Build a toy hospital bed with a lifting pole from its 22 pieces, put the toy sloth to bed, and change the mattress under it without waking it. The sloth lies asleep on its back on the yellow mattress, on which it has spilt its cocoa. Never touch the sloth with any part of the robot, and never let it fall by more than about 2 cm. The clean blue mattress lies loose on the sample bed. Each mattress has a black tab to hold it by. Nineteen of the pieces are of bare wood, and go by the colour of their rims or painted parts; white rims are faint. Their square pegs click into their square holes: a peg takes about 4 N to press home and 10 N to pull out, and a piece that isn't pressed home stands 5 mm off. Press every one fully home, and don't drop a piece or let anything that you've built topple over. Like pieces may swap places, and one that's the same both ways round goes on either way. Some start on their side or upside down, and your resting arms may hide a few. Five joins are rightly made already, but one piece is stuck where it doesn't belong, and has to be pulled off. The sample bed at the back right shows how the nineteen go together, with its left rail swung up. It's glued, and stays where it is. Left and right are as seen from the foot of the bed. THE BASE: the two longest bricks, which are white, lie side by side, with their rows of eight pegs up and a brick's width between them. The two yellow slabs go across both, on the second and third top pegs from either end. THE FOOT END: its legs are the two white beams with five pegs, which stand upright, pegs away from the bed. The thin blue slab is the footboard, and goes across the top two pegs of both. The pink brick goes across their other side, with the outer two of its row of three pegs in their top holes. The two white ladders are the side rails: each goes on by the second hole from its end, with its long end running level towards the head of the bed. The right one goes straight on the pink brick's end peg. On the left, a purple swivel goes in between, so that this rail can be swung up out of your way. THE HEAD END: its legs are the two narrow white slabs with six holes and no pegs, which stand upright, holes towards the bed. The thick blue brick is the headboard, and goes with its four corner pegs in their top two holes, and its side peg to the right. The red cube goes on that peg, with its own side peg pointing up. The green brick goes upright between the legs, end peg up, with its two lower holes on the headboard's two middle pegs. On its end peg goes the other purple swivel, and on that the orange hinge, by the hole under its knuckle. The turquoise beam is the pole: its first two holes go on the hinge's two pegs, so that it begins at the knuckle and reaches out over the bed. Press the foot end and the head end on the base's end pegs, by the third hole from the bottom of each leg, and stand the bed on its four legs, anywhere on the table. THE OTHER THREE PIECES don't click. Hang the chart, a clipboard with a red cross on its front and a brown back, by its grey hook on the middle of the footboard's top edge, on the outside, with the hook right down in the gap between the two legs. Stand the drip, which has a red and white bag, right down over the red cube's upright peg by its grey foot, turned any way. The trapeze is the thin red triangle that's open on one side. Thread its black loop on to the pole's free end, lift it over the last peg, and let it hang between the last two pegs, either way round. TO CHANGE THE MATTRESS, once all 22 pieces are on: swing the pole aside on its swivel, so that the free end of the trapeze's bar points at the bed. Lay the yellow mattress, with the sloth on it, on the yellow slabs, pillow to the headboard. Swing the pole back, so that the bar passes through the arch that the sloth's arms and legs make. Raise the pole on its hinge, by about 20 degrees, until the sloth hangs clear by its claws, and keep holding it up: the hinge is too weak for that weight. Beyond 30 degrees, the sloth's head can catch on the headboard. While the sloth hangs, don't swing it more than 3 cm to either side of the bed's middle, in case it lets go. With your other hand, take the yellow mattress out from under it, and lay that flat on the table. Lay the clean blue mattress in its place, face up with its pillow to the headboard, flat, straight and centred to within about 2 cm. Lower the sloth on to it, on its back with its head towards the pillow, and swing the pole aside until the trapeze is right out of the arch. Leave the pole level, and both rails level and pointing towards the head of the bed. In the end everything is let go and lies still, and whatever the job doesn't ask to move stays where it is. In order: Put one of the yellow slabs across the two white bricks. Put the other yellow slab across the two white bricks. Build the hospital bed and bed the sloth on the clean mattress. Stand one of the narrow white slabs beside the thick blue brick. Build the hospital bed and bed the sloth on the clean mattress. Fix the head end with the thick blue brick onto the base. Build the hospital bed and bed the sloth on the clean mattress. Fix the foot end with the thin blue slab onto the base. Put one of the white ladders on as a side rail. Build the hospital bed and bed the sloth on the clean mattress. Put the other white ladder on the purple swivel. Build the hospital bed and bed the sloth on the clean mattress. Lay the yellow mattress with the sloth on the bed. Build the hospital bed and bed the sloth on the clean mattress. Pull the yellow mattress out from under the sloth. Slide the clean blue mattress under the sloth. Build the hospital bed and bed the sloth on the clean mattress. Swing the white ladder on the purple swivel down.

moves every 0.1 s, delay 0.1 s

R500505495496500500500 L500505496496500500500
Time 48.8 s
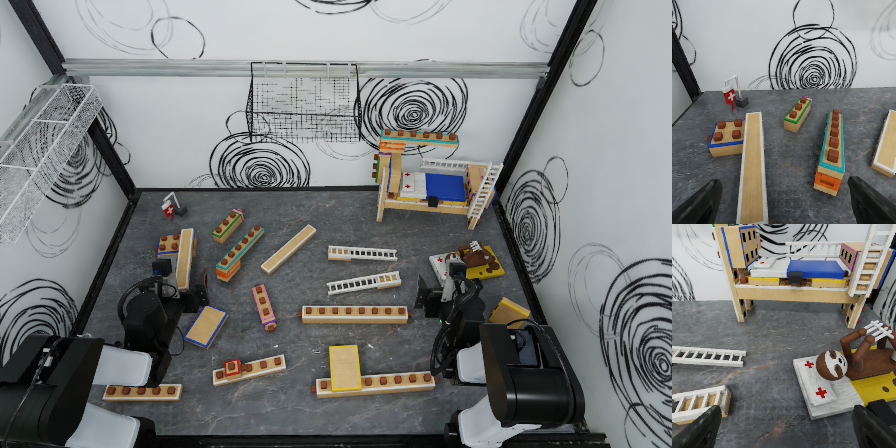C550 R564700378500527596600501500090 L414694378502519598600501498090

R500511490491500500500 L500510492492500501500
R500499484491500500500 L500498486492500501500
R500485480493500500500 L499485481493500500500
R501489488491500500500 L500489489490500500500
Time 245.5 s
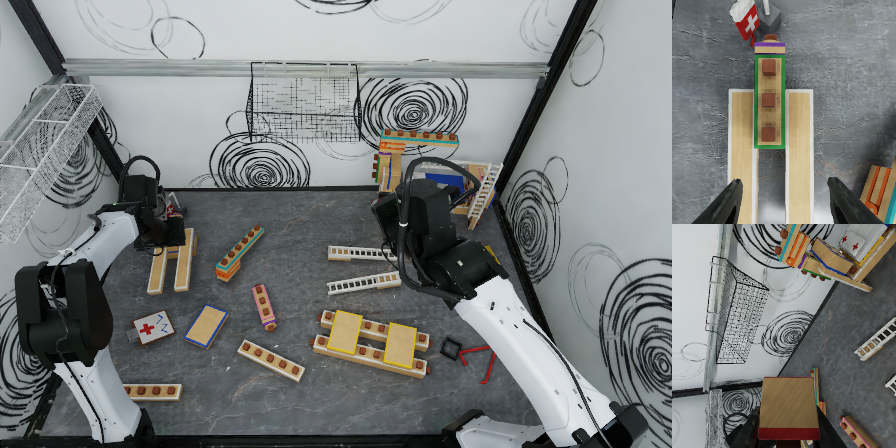C550 R523634377477542588538587468031 L399698402494588547599500514061

L519503467506499501500
L511508484506499500491
L505513499505500500491
L501508509505500500494
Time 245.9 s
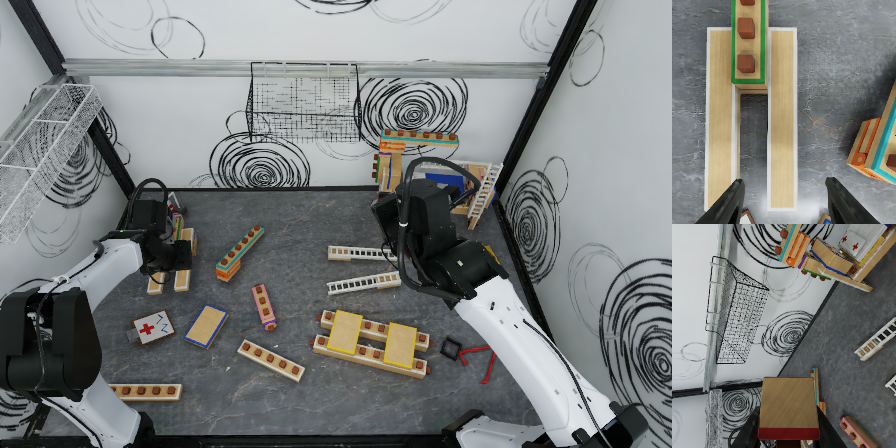C550 R523634377477542588538587468031 L405702389493588546599500514056

L500504510504500501500
L500503508
L500504505
L501505505
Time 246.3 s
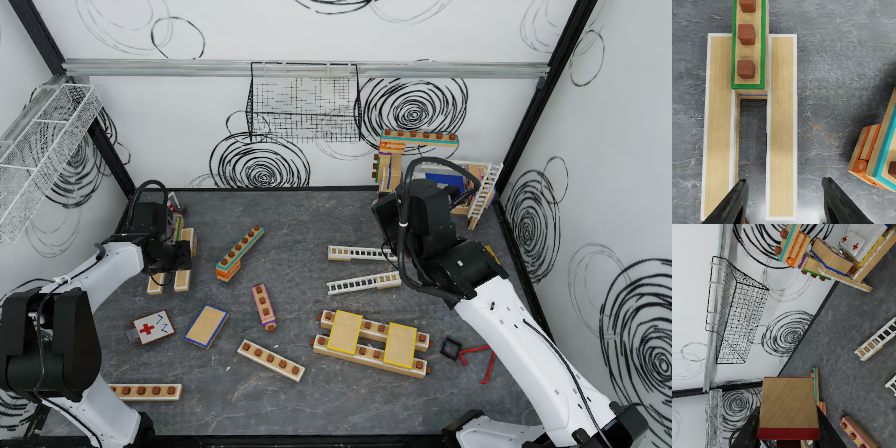C550 R523634377477542588538587468031 L404702390493587549599500515053

L501505504
L501505504
L501505504
L501505504
L501505504
L501505503
L501506503
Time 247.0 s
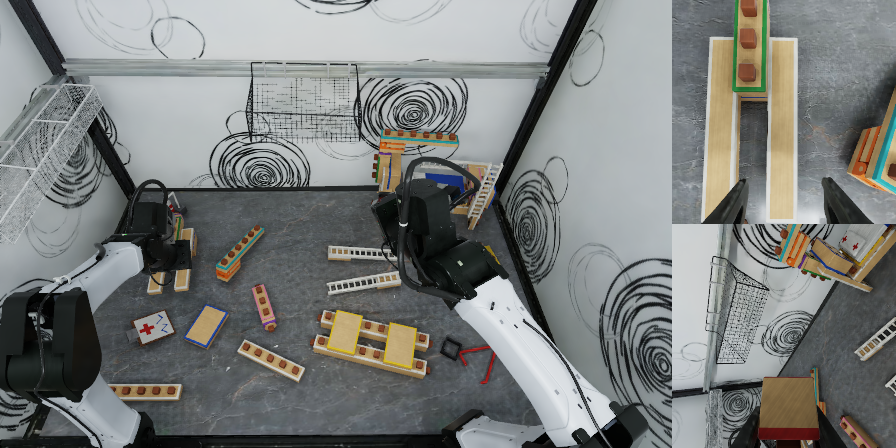C550 R523634377477542588538587468031 L404701391493586550599500515053

L501506502
L501506502
L501506502
L501506502
L501506502
L501506502
L501506502
L501506501
L501504501
hold
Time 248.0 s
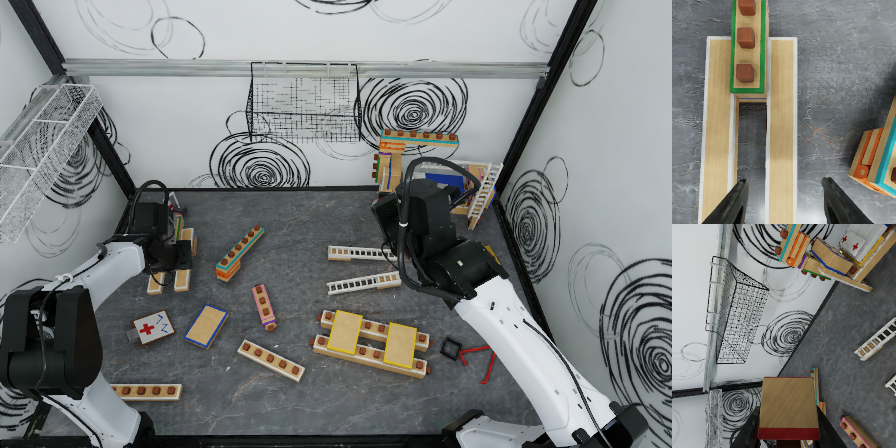C550 R523634377477542588538587468031 L404703391493586550599500515053

hold
hold
L500506505501500500500
L500512509503500500500
L499516509
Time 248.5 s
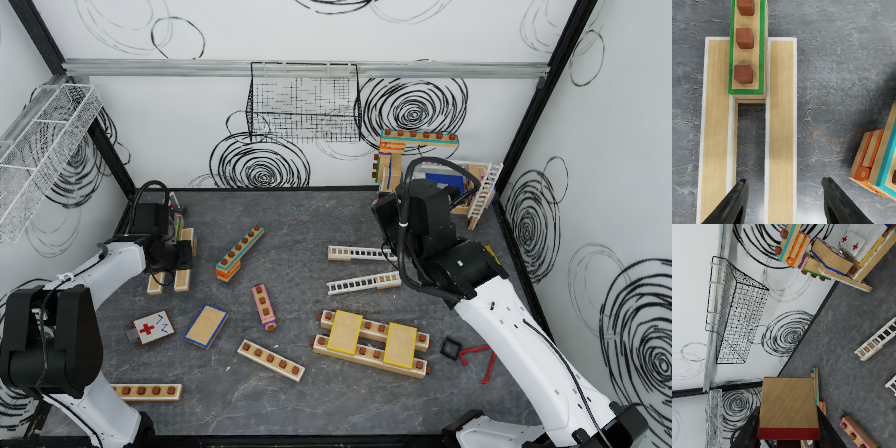C550 R523634377477542588538587468031 L404704392493586550599500515053

L499516507
L499513507501500500500
L499510508
L499510507
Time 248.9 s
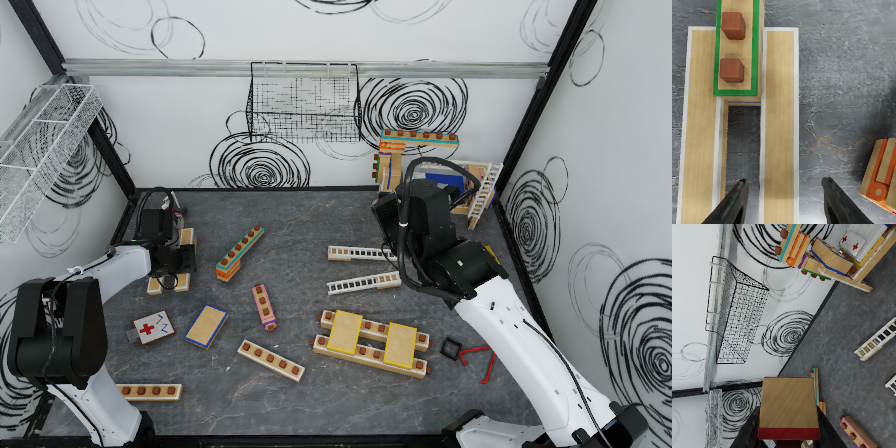C550 R523634377477542588538587468031 L404710394493586550599500515053

L499507505
L498506503
L498506502
L498508502500500500500
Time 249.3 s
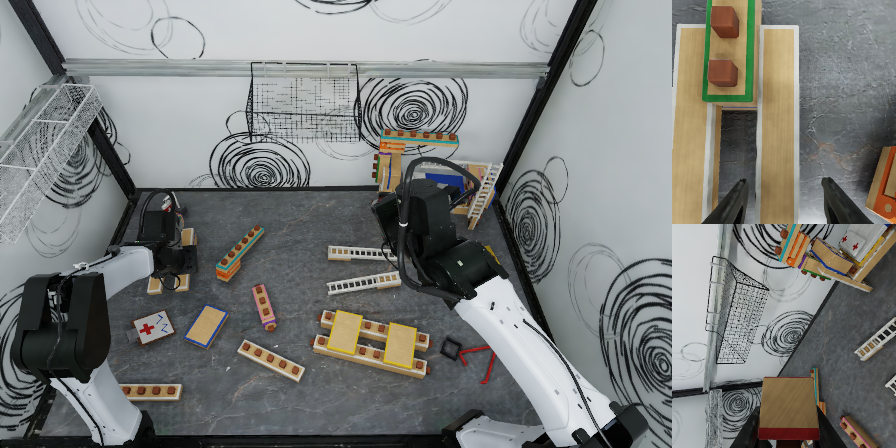C550 R523634377477542588538587468031 L404712395493586551599500515053

L498509502
L498508501
L498505501
L498502500
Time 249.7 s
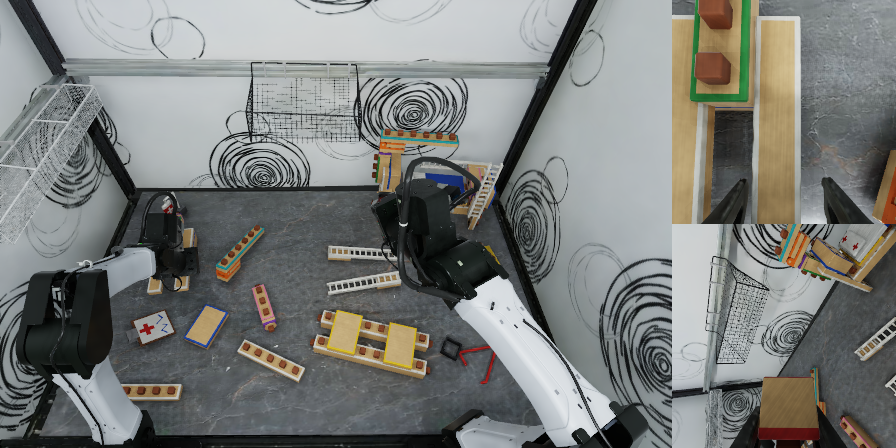C550 R523634377477542588538587468031 L404715395493586550599500515053

L498501501
hold
hold
L498501499
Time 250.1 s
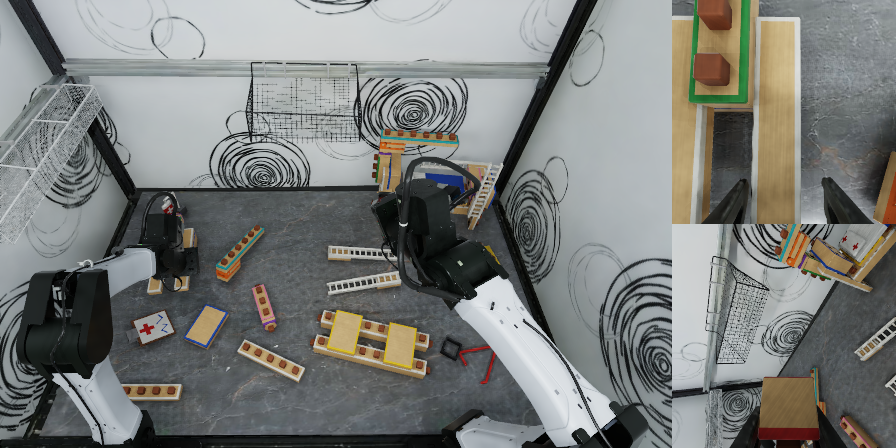C550 R523634377477542588538587468031 L404715395493586551599500515053

L498501499
hold
L499501499499500499460
L499501499499500499460
L500501499499500499467
L500501499499501499470
